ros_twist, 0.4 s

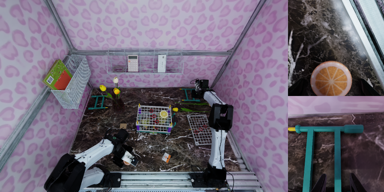R 618 -371 50, 61 -3 -79, -4 -100 0, 34. L 109 177 19, -17 -30 -94, -86 50 0, 75. Camera -81 59 886, 63 1 -77, 0 -100 -1

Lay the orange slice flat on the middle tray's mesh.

right_twist: {linear: {x: 0.002, y: 0.001, z: 0.000}, angular: {x: 0.00, y: 0.00, z: 0.00}}
right_gripper: {position: 0.035}
left_twist: {linear: {x: 0.000, y: 0.001, z: -0.001}, angular: {x: 0.00, y: 0.00, z: 0.00}}
left_gripper: {position: 0.076}
